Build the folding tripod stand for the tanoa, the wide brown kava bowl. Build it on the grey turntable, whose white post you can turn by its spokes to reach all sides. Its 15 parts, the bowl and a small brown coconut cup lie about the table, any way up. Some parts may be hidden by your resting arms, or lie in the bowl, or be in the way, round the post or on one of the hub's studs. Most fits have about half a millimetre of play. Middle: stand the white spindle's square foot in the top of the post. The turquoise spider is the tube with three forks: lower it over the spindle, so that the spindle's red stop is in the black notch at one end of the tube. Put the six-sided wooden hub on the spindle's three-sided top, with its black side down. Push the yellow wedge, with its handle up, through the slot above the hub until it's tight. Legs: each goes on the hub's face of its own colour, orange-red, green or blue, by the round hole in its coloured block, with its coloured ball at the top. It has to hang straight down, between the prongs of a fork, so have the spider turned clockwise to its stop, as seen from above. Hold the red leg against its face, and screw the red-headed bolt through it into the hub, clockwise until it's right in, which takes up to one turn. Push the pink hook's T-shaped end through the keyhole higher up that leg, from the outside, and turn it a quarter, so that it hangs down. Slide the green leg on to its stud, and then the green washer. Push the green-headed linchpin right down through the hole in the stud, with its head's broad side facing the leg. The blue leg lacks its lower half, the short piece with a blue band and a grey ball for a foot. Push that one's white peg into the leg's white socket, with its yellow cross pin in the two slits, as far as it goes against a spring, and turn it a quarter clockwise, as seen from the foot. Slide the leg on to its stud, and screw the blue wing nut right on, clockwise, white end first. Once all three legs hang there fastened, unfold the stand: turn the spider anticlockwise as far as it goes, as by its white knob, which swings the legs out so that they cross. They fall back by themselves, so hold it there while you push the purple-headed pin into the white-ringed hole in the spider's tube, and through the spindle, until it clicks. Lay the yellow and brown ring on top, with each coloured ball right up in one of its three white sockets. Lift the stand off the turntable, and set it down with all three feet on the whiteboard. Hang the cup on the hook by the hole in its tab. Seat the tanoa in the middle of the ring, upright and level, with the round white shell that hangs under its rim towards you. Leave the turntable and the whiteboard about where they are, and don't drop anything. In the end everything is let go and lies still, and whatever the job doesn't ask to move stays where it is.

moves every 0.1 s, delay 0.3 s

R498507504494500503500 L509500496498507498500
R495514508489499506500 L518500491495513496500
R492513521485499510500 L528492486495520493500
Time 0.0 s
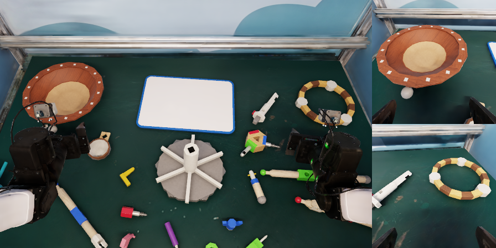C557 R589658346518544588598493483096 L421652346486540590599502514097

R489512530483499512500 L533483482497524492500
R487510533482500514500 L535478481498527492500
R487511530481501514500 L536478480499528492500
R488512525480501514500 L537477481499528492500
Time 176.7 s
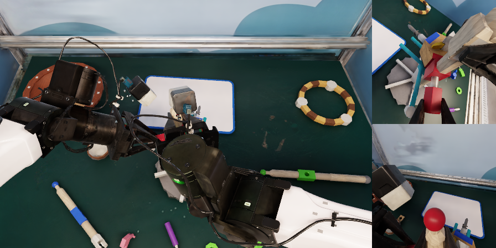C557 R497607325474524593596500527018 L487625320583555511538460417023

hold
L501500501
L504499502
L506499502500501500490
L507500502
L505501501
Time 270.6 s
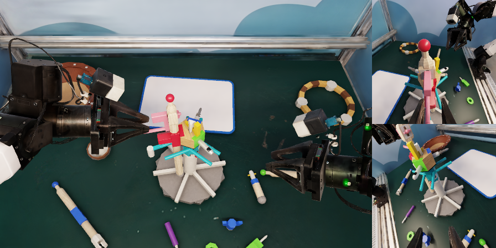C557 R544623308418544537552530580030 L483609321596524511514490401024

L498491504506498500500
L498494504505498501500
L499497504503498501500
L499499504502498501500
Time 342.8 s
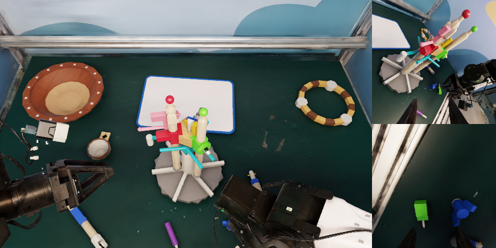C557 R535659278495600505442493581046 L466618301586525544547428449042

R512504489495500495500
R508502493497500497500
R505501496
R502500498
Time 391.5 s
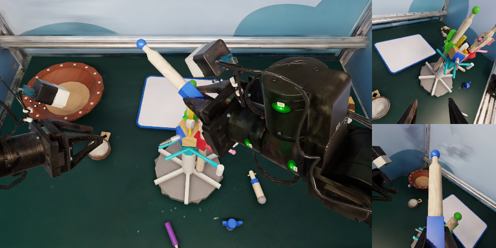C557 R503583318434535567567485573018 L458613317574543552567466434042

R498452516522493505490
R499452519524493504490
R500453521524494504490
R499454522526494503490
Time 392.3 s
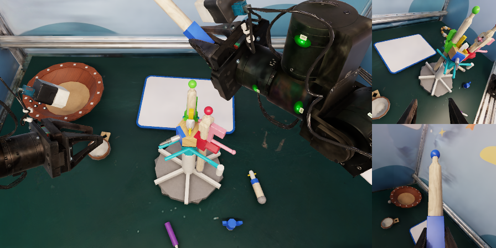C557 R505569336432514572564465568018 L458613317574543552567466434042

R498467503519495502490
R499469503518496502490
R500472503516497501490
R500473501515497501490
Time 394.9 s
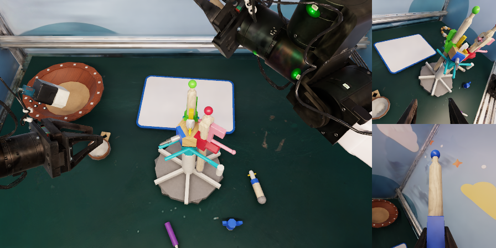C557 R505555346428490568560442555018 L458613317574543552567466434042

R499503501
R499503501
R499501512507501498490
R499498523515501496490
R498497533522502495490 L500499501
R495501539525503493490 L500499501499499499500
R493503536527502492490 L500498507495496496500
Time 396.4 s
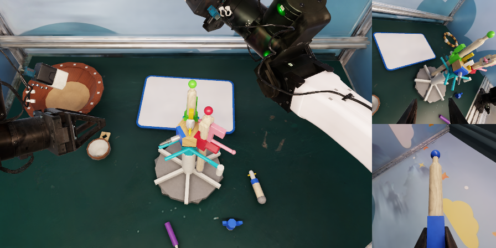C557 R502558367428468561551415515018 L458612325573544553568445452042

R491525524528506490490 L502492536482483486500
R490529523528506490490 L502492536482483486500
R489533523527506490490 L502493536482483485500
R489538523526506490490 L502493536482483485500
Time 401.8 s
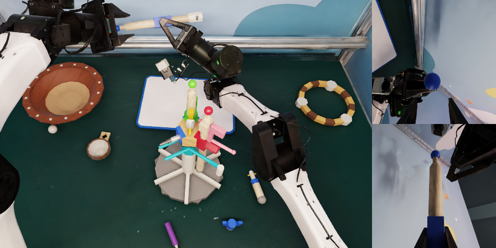C557 R486608397420449532513433427018 L468605388559545567484426565042

L509506512500499500500
L509507511
L509510511
L507508511
L506505512
L505505511
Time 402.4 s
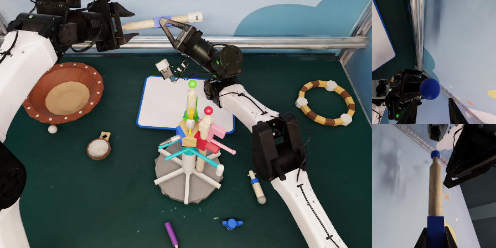C557 R486608398420449532513433427018 L471607390560545566484426565042

L505504510
L505502509501500500500
L504501508
L503502508
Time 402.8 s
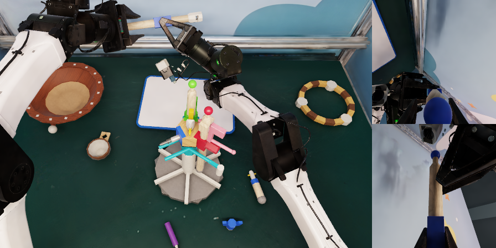C557 R486608398420449532513433427018 L474609393560546565484427566042

L503505507
L503505506
L501505504
L500503502
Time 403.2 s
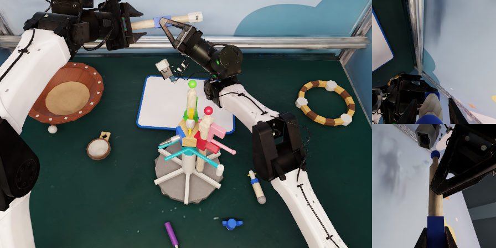C557 R486608398420449532513433427018 L475609395560545566484426565042

L499502502
L499502502
L499502502
L499502502
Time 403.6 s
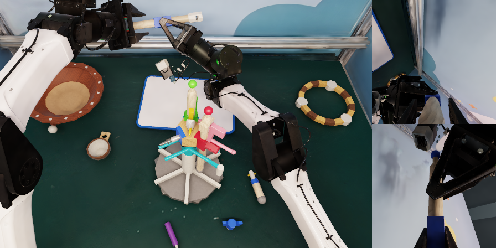C557 R486608398420449532513433427018 L476610396561545565484426565042

L499502501
hold
hold
hold
L500501500500500500460
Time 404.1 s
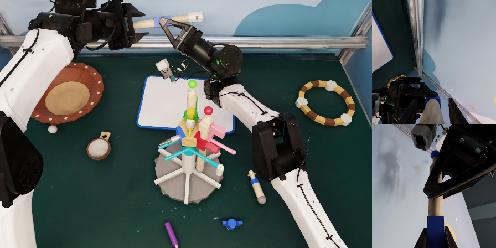C557 R486608397420449532513433427018 L476610396560545566484426565042

L500501500500500500460
L500500500501500500480
L500501500500500500484
L500501500500500500484
L500501500500500500484
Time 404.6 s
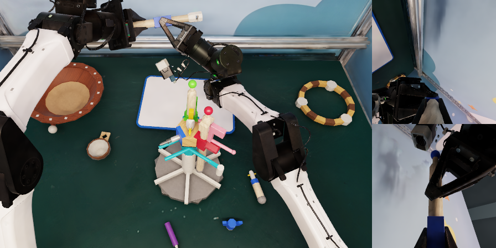C557 R486608397420449532513433427018 L476610396560545566484426565017

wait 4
R501499499501500500515
R501498498501499500515
R505499495502499501513
R507502493 L500498499
R511508492 L500497499
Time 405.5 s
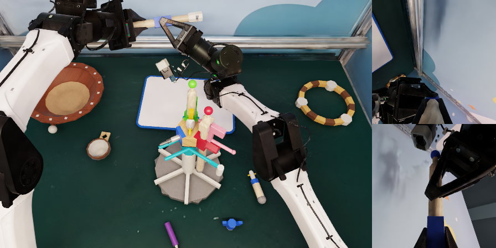C557 R486607397420449532513433427025 L476611396560545566484426565017

R513511492 L499497500
R513512492 L498497501
R512513493501499499500 L498497501
R511514494 L497497501
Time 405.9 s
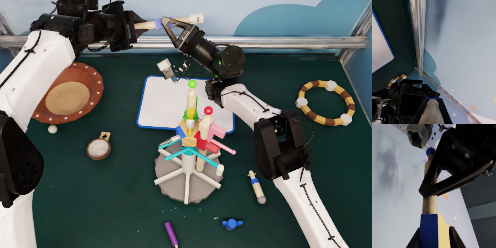C557 R488607396420449532513433427031 L477611396561546565484426566017

R509514495 L497497501
R508514495500498498500 L497497501
R508516496 L497497501
R507515496498498498500 L498497501
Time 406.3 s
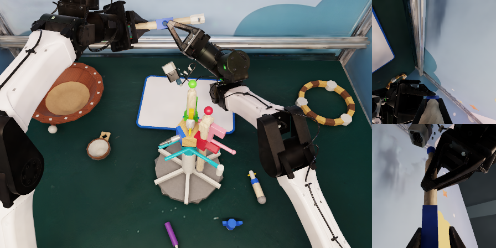C557 R491608395421448532513434426031 L477611396561546565485426566017

R505513497 L498497500
R503512497 L498497500
R501511497 L499497500
R501511498 L499497500
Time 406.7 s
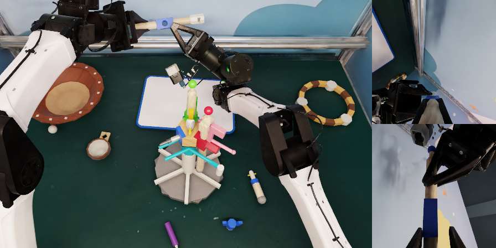C557 R493610395421448533513434426031 L477612396560546565485426566017

R501510498 L499497500
R501510498 L499497500
R501510498 L499497500
R500508499 L500497500
R499506500 L503497499
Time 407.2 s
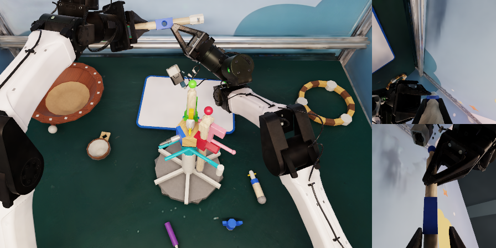C557 R493610395421449533513433427031 L477612396560546565484427566017

R499505501 L505496498
R499505502 L505496498
R499504502 L504497498
R499503502 L503498499
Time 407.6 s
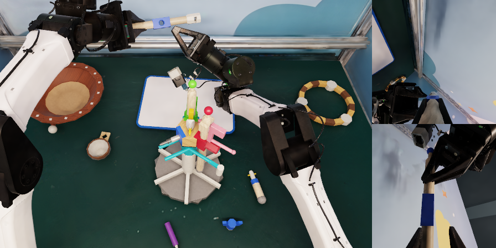C557 R494611394420449531514434426031 L475612397559546566484426566017

R500503502 L503499499
R500503502 L503499499
R499503502 L503499499
R499503502 L503499499
R499502502 L502499499
R500502501 L502500499
R500502501
hold
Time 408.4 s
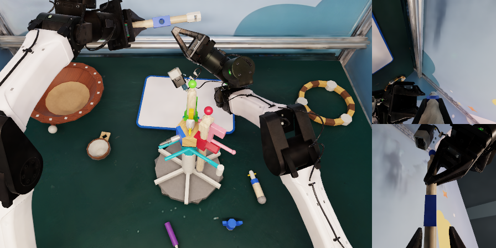C557 R494612394420449531514433427031 L475611397559546567484426565017

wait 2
L496492494499501503490
L492484489499502505490
L484474484503504509490
L477472481506506511490
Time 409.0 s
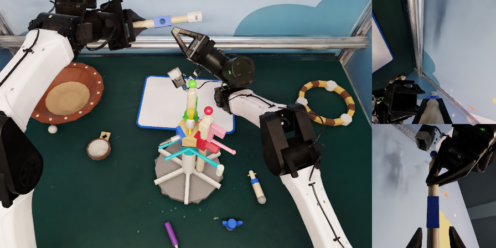C557 R494612394419450531513433427031 L476611396559546566484426565017

L473471478508507513490
L475474482507505511490
L473471478511506512490
L473472473513508514490
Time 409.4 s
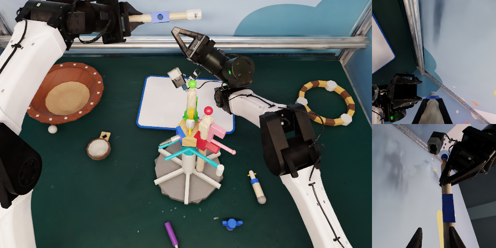C557 R494612394419450531513433427031 L474604393560548565492423564017

L475479474512508513490
R500501501 L471486470512509516490
R500502502498500500500 L470496467512511519490
R500502502 L478504474508509516490
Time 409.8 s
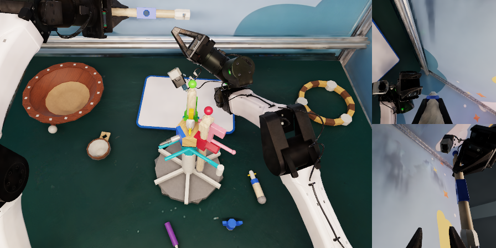C557 R494612394419450531513433427031 L466595388558547566504417556017

R499502507492499500500 L479507471509511517490
R499502511486498501500 L480509468510514518490
R497499513480498501500 L479516460510516520490
R497494514476497502500 L477515457511517521490
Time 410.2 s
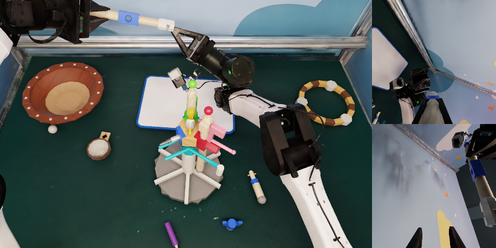C557 R494613394419450532513432428031 L458591379557548567520413545017

R498488509482498502500 L485512467509514516490
R499482508482498503500 L490515467508515515490
R499485507481498503500 L492522465508516514490
R499490507482498503500 L492524468505514512490
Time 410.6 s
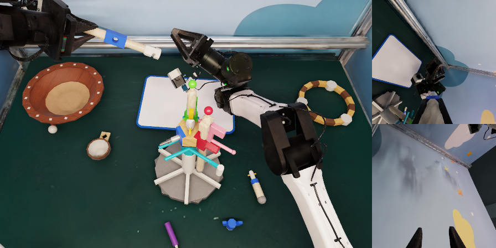C557 R493616398418458540514419443031 L452595369557552563540415534017

R499491506482499503500 L492525466505515512490
R500493506481499503500 L495524466507516512490
R500493505482499503500 L497527465506515511490
R500491503483499503500 L499530463504515509490
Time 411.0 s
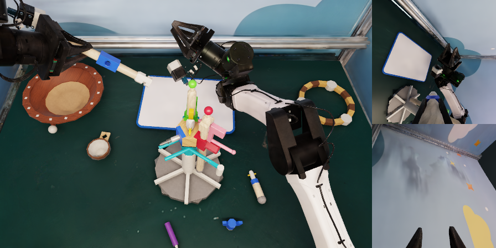C557 R493614401419464546516411458031 L450600359559555559554419522017

R500491502483499503500 L501531464504514507490
R500492502482499503500 L503535463503514507490
R500493501482499503500 L506536464502513505490
R501494500482499503500 L509535467502512504490
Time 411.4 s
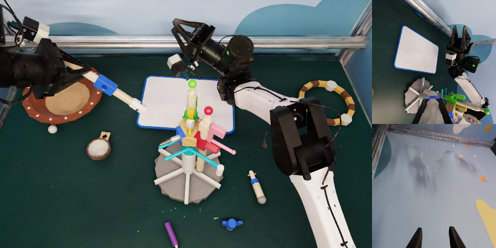C557 R494615403419472552517405475031 L450607349561558553564424509017

R501495500482500503500 L511534468501512502490
R501496499480500504500 L514532471500511501490
R502497498477501504500 L518529472500510501490
R503499496475501505500 L514519481501507500490
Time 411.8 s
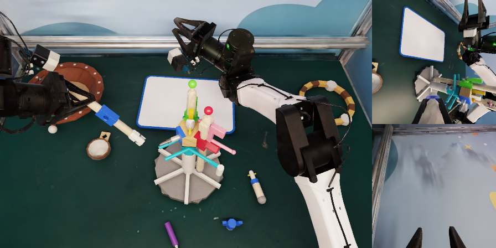C557 R494616404420481557519402493031 L451618338564562546568427503017

R503500495474501505500 L508510489501505500490
R504502493473502505500 L502504496
R504505492473502505500 L500504497
R505507489472503505500 L500504496
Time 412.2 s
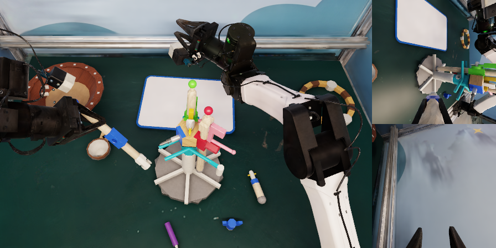C557 R496617404422492562521404515031 L456625331567563540569428498017

R505507488472503505500 L500505496
R506508486473504504500 L500505496
R505506486476504504500 L500504496
R503505487481503504500 L500502497
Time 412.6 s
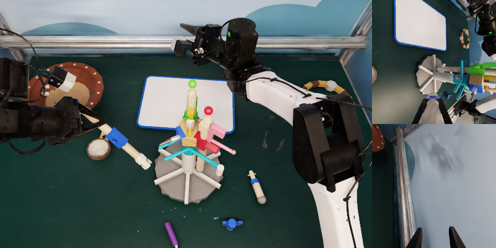C557 R498621403425507565526412539031 L456625331567562540569428496017

R501503488485502503500
R500502488487501503500
R500500488489501503500
R499497488490501503500
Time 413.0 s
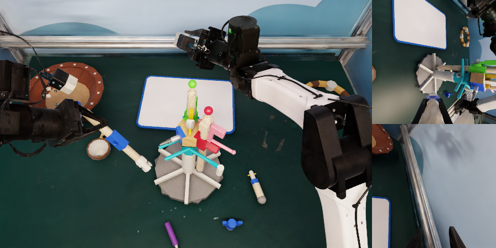C557 R501624400428521566530424557031 L456626330568562539569428495017

R499495488491501503500
R498493490493500503500
R496491491496499503500
R495490493499498503500
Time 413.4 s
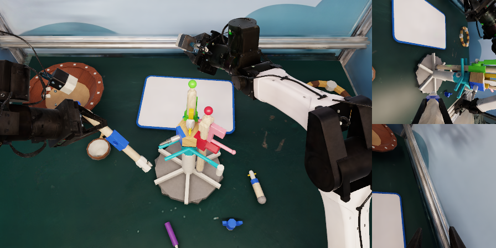C557 R503628398431529566533432565031 L456626330568562539569428495017

R494490494500498503500
R494488495501498502500
R494487495502498502500
R494487495502497502500
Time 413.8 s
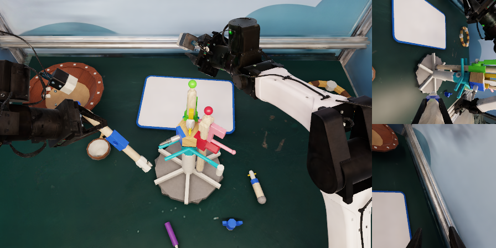C557 R504629397432532566535436568031 L456626330568562539569428495017

R494489496502498502500
R495494497
R496498498
R498500499
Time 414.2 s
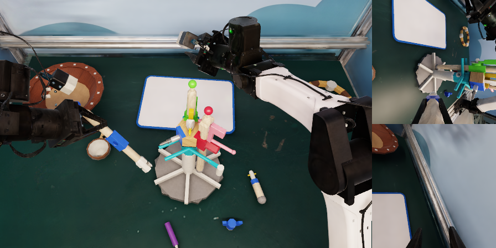C557 R504627396432532566536436568031 L456626330568562539569428495017

hold
hold
hold
R505506495493502500500
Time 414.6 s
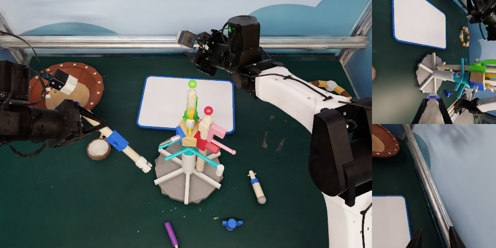C557 R503626396431531565535436568031 L456626330568562539569428495017

R509512488485505501500
R514517481478508501500
R517519477474510501500
R520521475473512500500
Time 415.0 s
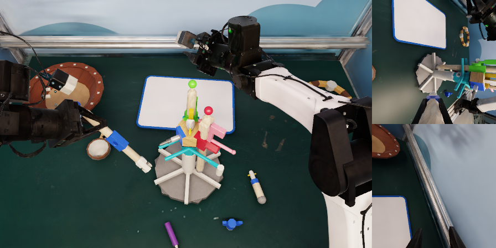C557 R503626395430531565536437569031 L456626330568562539569428495017

R521526474471513499500
R523530471470514498500
R524533469470514497500
R526533466470515496500
